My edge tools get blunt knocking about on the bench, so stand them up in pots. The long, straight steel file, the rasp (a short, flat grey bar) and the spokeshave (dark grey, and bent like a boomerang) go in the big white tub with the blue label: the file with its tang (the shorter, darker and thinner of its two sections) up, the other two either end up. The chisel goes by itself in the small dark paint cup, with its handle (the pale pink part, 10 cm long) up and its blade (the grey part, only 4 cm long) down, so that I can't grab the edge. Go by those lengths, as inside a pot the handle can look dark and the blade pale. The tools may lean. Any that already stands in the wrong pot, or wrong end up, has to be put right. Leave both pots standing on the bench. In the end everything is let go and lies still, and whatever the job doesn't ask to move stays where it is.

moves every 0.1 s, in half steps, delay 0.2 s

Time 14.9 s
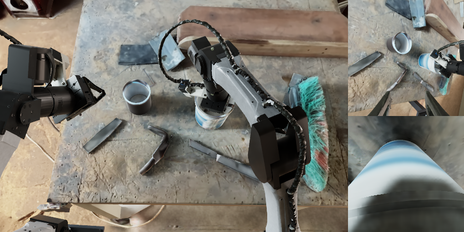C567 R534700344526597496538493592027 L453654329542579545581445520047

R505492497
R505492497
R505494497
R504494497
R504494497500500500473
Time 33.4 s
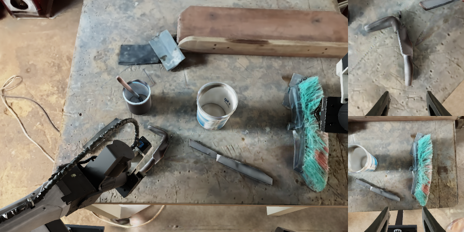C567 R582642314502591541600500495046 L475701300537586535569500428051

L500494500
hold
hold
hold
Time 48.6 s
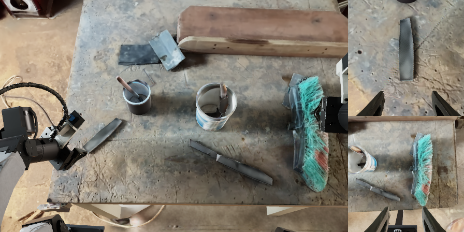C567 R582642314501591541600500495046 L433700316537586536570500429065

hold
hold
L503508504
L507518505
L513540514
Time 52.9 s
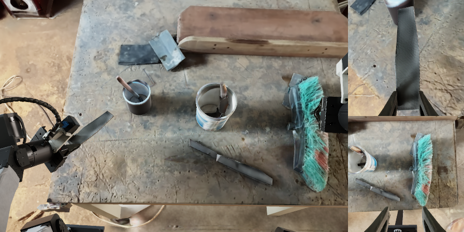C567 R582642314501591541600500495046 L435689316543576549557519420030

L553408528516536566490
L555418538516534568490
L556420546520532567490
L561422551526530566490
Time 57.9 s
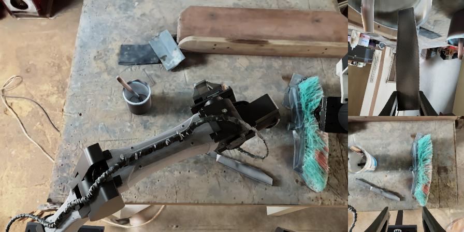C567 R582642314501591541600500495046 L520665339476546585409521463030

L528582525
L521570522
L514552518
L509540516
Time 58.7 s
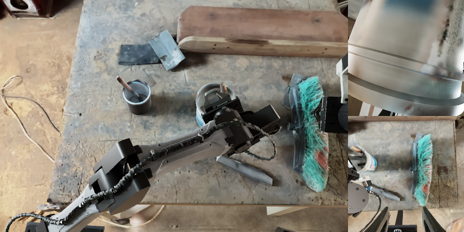C567 R582642314501591541600500495046 L528683343477545586410524463030

L493512507
L493512507
L493514507
L493514507
L493512507
L495508505
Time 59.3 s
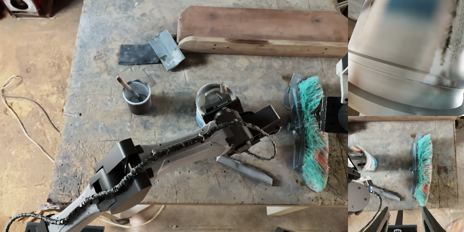C567 R582642314501591541600500495046 L528683343477545586410524463030

L496502503
hold
L500496498
L500496498
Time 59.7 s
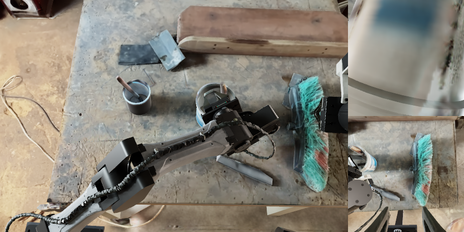C567 R582642314501591541600500495046 L528686344475544586410523462030

L500496498
hold
hold
hold
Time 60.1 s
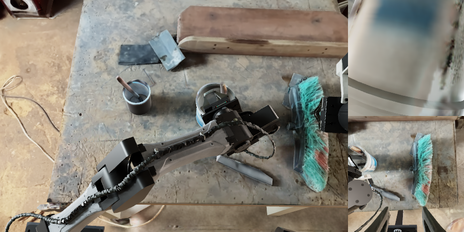C567 R582642314501591541600500495046 L527686344475544586410523462030

hold
L502496500
L502496500500500500514
L502496500500500500514
L502496500500500500513
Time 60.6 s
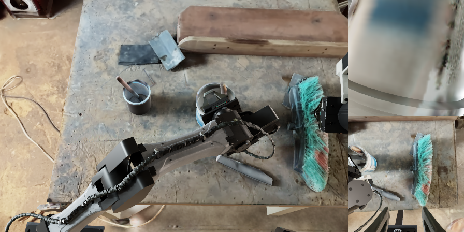C567 R582642314501591541600500495046 L527686344475544586410522462030

L502508498
L499512496
L500512498
L503506487
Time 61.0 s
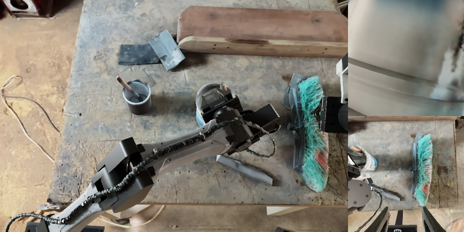C567 R582642314501591541600500495046 L527683344474543587411524462043

L506500478
L511486455
L518476437
L499462427503490495500
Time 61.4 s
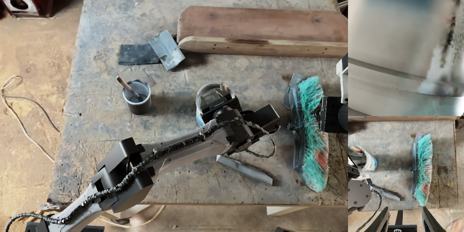C567 R582642314501591541600500495046 L527683343473543586411523461043

L471454428507478494500
L422454449507462482500
L386454464505452473500
R489512498497492496513 L363456479500444459500
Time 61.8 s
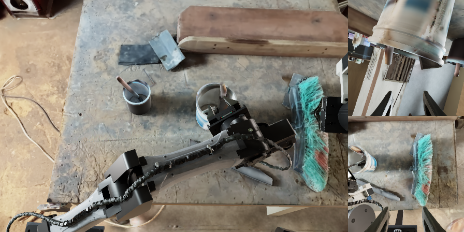C567 R582642314501591541600500495046 L530675333474543586414531459043

R477524497493486495513 L356438487499440445500
R451554492483468489507 L355430489499438433500
R432572487476452484500 L360438486498438429500
R419586484474440481500 L368454482496440429500
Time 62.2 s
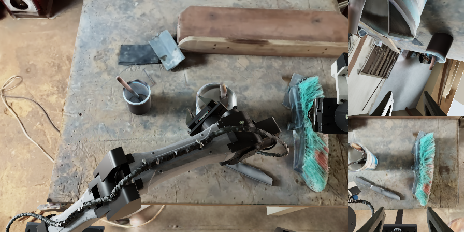C567 R580645314500592538600500500058 L513669332460547579434545440043

R419588482473436477500 L378468480494440430500
R421592482475434477500 L381474479493442428500
R421596483475434477500 L385474477493442428500
R423604485473434477500 L387474476495442427500
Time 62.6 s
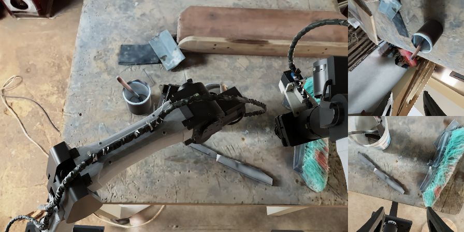C567 R564659311497597523595496532058 L491659332456560566474562426043

R422608487472434475500 L395472477499442425500
R426608489473436477500 L397476476499444427500
R431608492475438477500 L403480475499446427500
R446604497478446480500 L407480476501446426500
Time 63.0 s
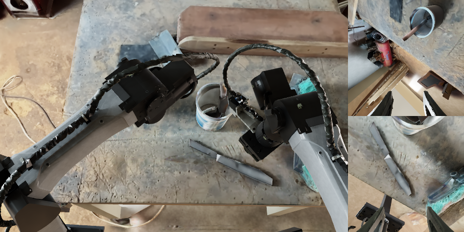C567 R549676308502600506576495565058 L469652332459574553519564425043

R456600503480452482500 L411482475503448424500
R473586510483464485500 L416482476505448425500
R482574514485470487500 L419482476505450425500
R494556509488478490500 L428482478508452427500
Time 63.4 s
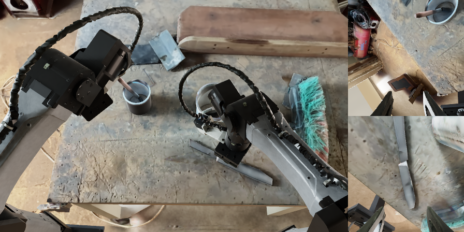C567 R538692308510599495554499584058 L448646329470585544562552441043

R499540506490484492500 L432484479510454429500
R504522499494488493500 L445486483511462434500
R505510495494492493500 L456486486514468438500
R507504493495494495500 L474486491514476448500
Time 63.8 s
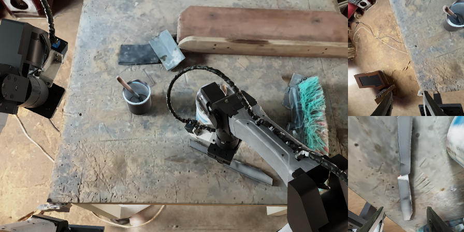C567 R535701310514599491546502589058 L428643325483590540590530469043

R506504491495496495500 L485488495513482454500
R506504491495496495500 L498488500513490465500
R506504491495496495500 L504490501512496471500
R506504489495498495500 L513490503510502480500
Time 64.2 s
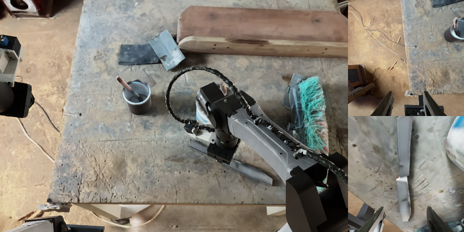C567 R535702311514599492545501589058 L417641322494591541599511490043

R506502489495498495500 L517492505509504486500
R506502491 L517492505510506490500
R505500493 L515492505509506492500
R503500495 L515492505509506492500
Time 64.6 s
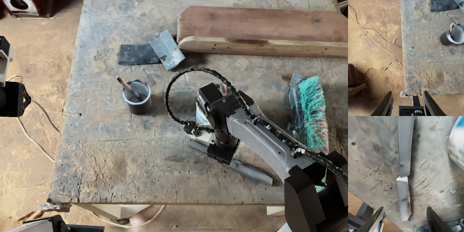C567 R535702310516598491544501590058 L416641322499591542600504493043

L513492505509504494500
L511494504509504494500
L507494503505502497500
L503496504
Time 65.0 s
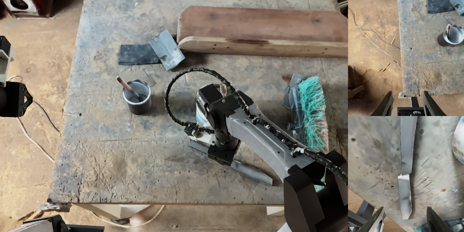C567 R536702310517598489543502590058 L418641322502590543600502492043

L501498504
hold
hold
hold
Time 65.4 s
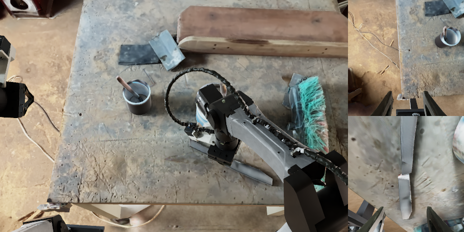C567 R536702309517598489543502590058 L418640322504589545600500491043

R500510500
R500520498
R503544495500502502500
R505566493500504500500
R504572497
R501568506505504503500
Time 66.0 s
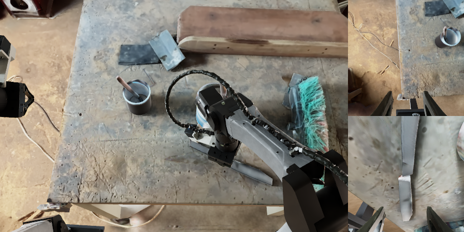C567 R536705308518598488543503590058 L418640322504589545600500491043

R498550511507504505500
R498536513507504505500
R496524511507502503500
R498518509505502503500
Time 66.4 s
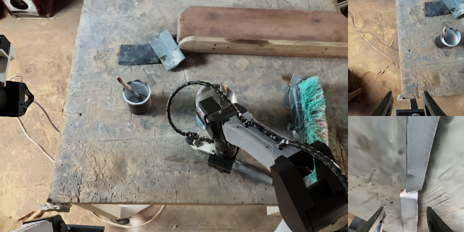C567 R537715307519597487543504590058 L418640323504589545600500491043

R501514504
R502510502
R502510500
R502508500
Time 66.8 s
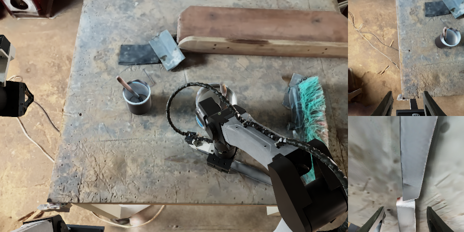C567 R537716308517598489543502590058 L418640323504589545600500491043

R502508500
R502506500
R502504500
hold
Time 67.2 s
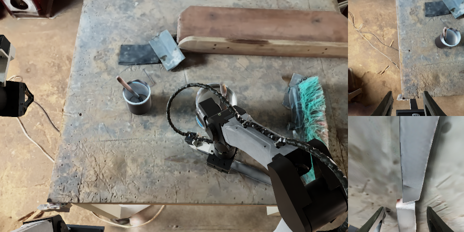C567 R537717308517598489543502590058 L418640323504589545600500491043

R502502500500502500460
R500500500500502500460
R500500500500502500460
R500500500500502500477
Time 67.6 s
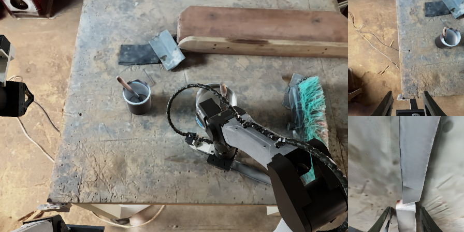C567 R537717308517598489543502590032 L418640323504589545600500491043

R500502500500502500478
R500500500500502500478
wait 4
R500494498
R498488498498500502490
R500468500500500500490
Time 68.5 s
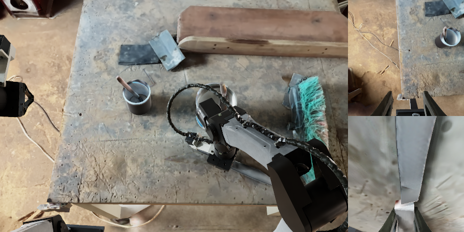C567 R537717308517598489544502590023 L418640323504589545600500491043

R500448502
R493416493498498509490
R487388484495496517490
R475356468501498526490
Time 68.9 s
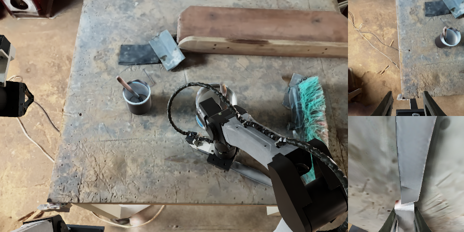C567 R537716308517598488546503589023 L418640323504589545600500491043

R468340455502502532490
R470332465515512536490
R476332480526524538490
R487346507538536537490
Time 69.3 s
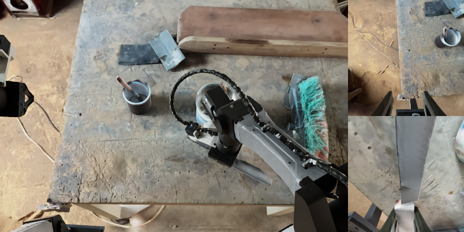C567 R533698307503600491548506587023 L418640323504589545600500491043

R498356531546544537490
R507368556550550535490
R509372572554554536490
R505370587561554537490
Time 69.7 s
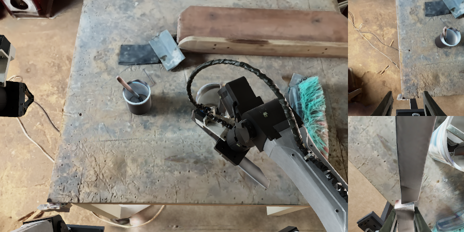C567 R532679307488599507561502579023 L418640323504589545600500491043

R509364594566556535490
R513354602571558537490
R516346609575560536490
R521340612577560539490
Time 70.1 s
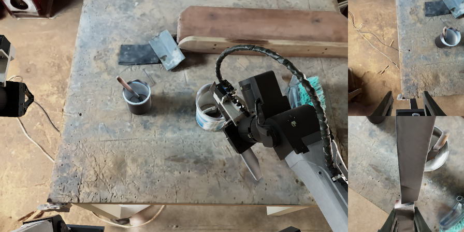C567 R536665316480592533583499555023 L418640323504589545600500491043

R525334613579562539490
R529334612578564541490
R533332610578564541490
R533344603574562540490
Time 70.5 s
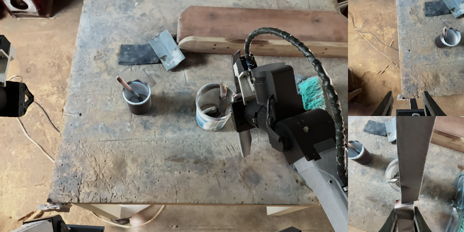C567 R540654328482580558596501527023 L418640323504589545600500491043

R532356598567558537490
R528378588559552531490
R526392578555546528490
R523398561551536522490
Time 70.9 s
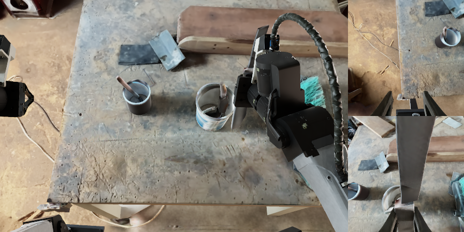C567 R544647340492566575599512500023 L418640323504589545600500491043

R518402547549528519490
R511406534544518514490
R508416527537512509490
R506424521532508506490
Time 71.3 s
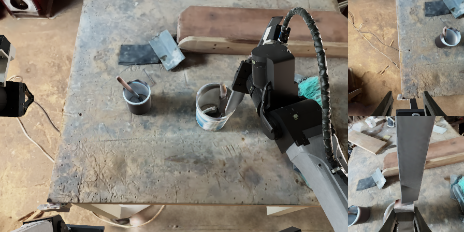C567 R547644346501558581597520485023 L418640323504589545600500491043

R504426518529506504490
R504424518531506504490
R503424516531504502490
R501426514529504502490
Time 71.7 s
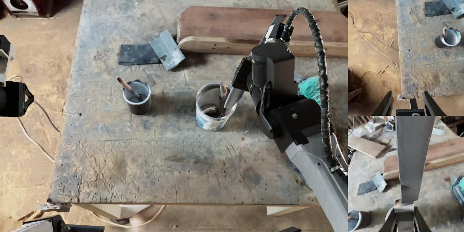C567 R547644347502557582596522483023 L418640323504589545600500491043

R500434510525502503490
R499444506521500504490
R499452504517498503490
R496462503513498502490
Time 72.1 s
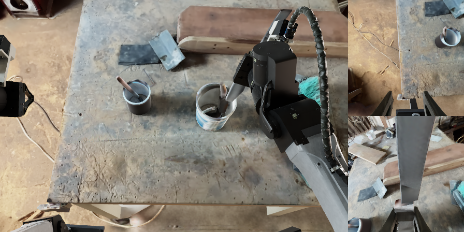C567 R548641349504552585596522481023 L418640323504589545600500491043

R496478501506498501490
R498494500
R500506500
R500508498
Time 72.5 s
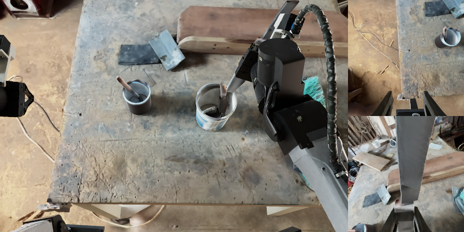C567 R548634349504545589595525483023 L418640323504589545600500491043

R498508498
R498508498
R498508498
R500508498
R500508498
R500508498
R498506498
R498506500
R498504500
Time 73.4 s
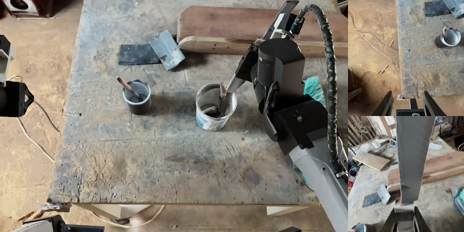C567 R548634349504545589595525484023 L418640323504589545600500491043

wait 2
R498512500
R498524500
R496550499
R494574499498500500490
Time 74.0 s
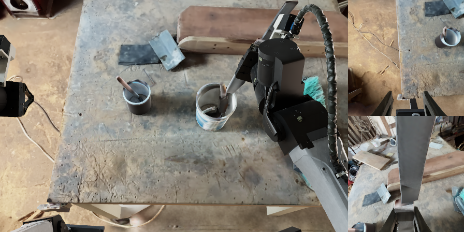C567 R548634349503546589596525484023 L418640323504589545600500491043

R491586496
R487582497
R487574495509502504490
R487568497511502504490
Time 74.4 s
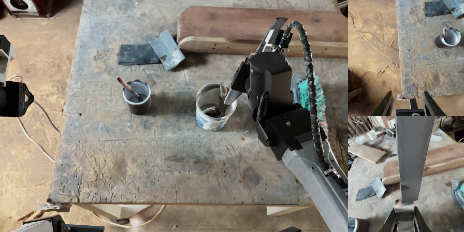C567 R548648348504550586596522483023 L418640323504589545600500491043

R489564498513504505490
R491564498515506505490
R491568498513506503490
R493574497511506502490
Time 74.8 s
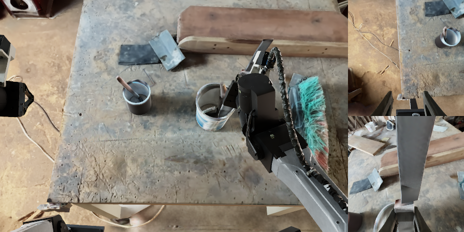C567 R545661346502551586596522485023 L418640323504589545600500491043

R496570501509506502490
R498564502507506503490
R500546502507508503490
R500534502506508501490
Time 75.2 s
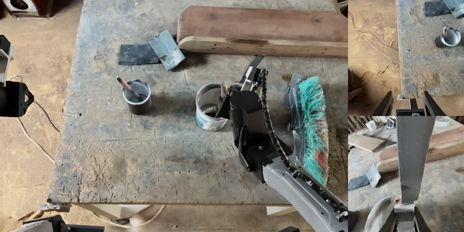C567 R543673345501549587596523486023 L418640323504589545600500491043

R500526502506506501490
R502522500504506501490
R506520499
R505518497
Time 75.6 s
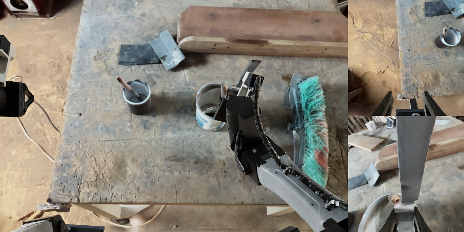C567 R542678345501547588596524486023 L418640323504589545600500491043

R505518497
R505520495
R505522495
R505520495
